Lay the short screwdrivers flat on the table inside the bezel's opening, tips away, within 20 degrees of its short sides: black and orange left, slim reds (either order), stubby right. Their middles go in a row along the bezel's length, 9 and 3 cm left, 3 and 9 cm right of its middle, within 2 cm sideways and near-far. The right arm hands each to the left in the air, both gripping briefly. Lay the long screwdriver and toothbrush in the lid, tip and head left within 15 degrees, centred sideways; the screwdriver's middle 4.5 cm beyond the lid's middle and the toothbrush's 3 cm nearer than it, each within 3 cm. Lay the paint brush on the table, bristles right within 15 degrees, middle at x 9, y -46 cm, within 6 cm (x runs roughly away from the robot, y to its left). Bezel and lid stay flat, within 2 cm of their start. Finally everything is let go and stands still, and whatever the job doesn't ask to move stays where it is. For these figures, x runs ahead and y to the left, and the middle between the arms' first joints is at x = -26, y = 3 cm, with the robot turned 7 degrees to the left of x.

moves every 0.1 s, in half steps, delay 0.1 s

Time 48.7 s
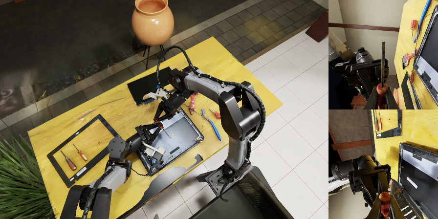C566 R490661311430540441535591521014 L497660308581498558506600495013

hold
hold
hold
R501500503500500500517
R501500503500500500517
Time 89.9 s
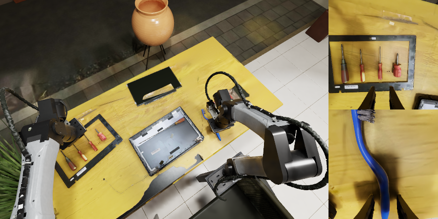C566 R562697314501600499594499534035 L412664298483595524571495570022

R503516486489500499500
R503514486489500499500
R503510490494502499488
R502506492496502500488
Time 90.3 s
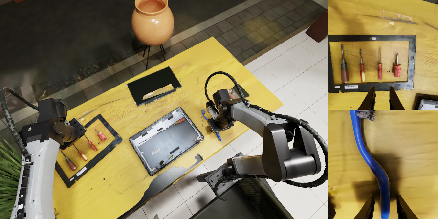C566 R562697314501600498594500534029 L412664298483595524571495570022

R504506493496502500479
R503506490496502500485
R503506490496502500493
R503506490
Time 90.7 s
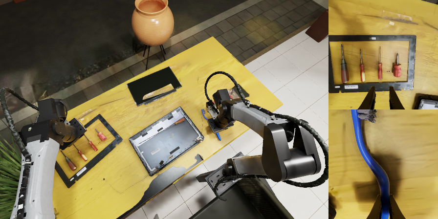C566 R562697314501600499594500534013 L412664298483595524571495570022

R503506490
R503506490
R503488490
R503468490498502499490
R499428493500496500490
R493390496502490501490
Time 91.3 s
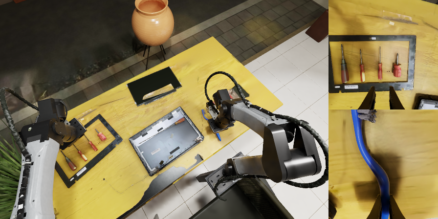C566 R562695313501600497594500535013 L412664298483595524571495570022

R468368497504462502490
R449368482501438503490
R432398457496420500490
R425422449494416499490
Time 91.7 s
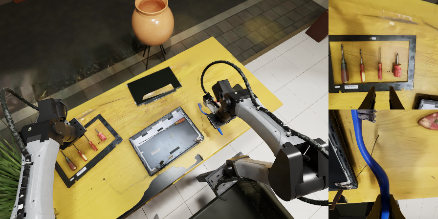C566 R554676315499600504582499557013 L412664298483595524571495570022

R421446449495414497490
R419458457498414499490
R417470465502414501490
R414478470504414502490
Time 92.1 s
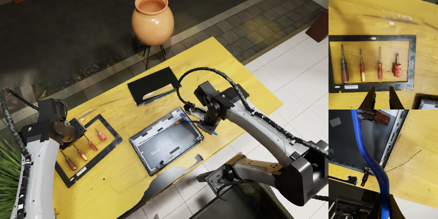C566 R540671307498600502547499588013 L412664298483595524571495570022

R410490473505414503490
R407494475507414504490
R400510479509414505490
R396522483511414506490
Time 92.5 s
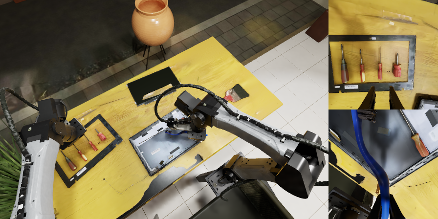C566 R527672300499600500503500600013 L412664298483595524571495570022

R410548491510420507490
R424566498511428508490
R453570507507452504490
R471570507503472499490
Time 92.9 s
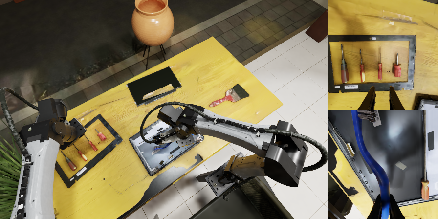C566 R516683297498600501466499594013 L412664298483595524571495570022

R480550512502486496490
R485536512500492496490
R488518510
R492506507
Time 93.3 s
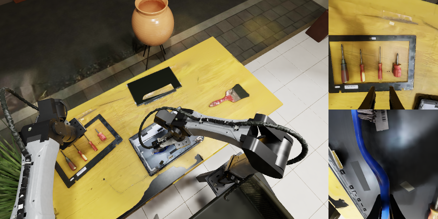C566 R515691298501600499461502592013 L412664298483595524571495570022

R494496506
R494494506
R495494504
R495494504
R495494504
R495494504
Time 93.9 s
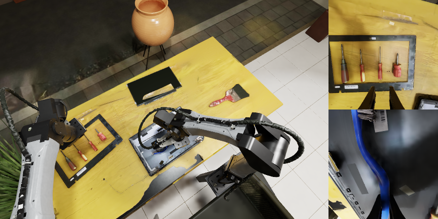C566 R514691298501600500460501592013 L412664298483595524571495570022

R499496502
hold
R504500497
hold
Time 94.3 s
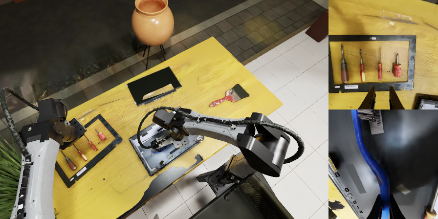C566 R514690299501600500460500592013 L412664298483595524571495570022

hold
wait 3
R495508502
R491514504
R491512504500500500517
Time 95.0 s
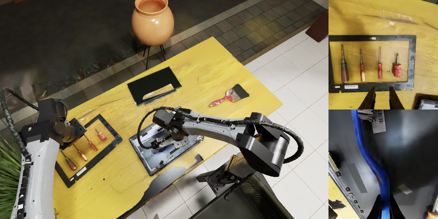C566 R514691298502600499460502592013 L412664298483595524571495570022

R491506504501500503517
R491504504503502504514
R494504503
R494504503
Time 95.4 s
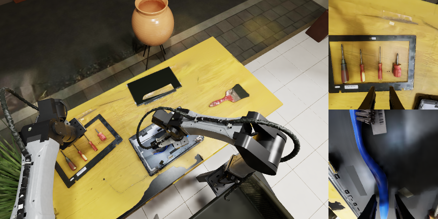C566 R514692298503600499460502592028 L412664298483595524571495570022

R494504503
R496504503
R499504502
R500488500
R500470500
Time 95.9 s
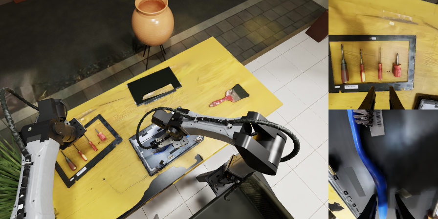C566 R513692299501600500460500592028 L412664298483595524571495570022

R503436499501500503500
R507404499
R527376496505500507500
R548362491508500511500
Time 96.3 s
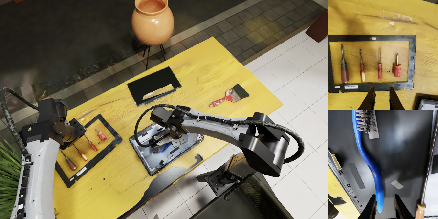C566 R511682300498600502460497592028 L412664298483595524571495570022

R574380485507500508500
R588398483506500506500
R589428486504498502500
R584446486503498499500
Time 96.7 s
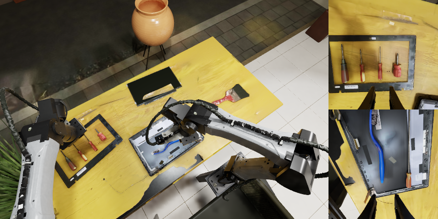C566 R520665299490599508462489592028 L412664298483595524571495570022

R569464485
R560478484499496497500
R543490487497496496500
R531496489
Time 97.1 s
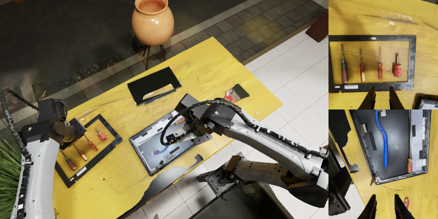C566 R528660298489599509462487591028 L412664298483595524571495570022

R519498490
R516500491
R515500492
R513498493
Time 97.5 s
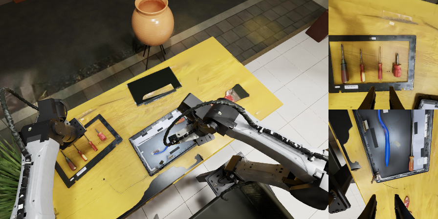C566 R529660297490599509461488591028 L412664298483595524571495570022

R507498495
R502498496
hold
hold
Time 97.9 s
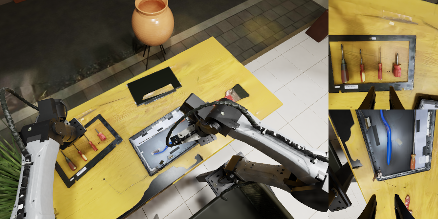C566 R530659297490599509460488591028 L412664298483595524571495570022

hold
hold
hold
hold
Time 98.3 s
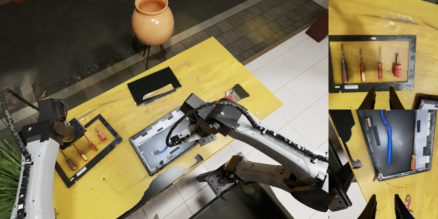C566 R530659297490599508460488591028 L412664298483595524571495570022

hold
hold
hold
hold
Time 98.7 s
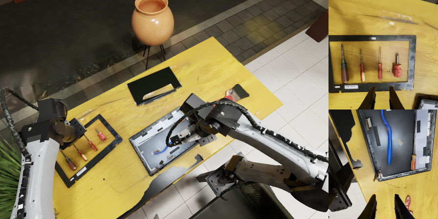C566 R530659297490599508460488591028 L412664298483595524571495570022

hold
hold
hold
hold
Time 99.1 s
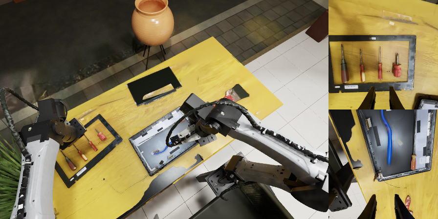C566 R530659297490599508460488591028 L412664298483595524571495570022

done
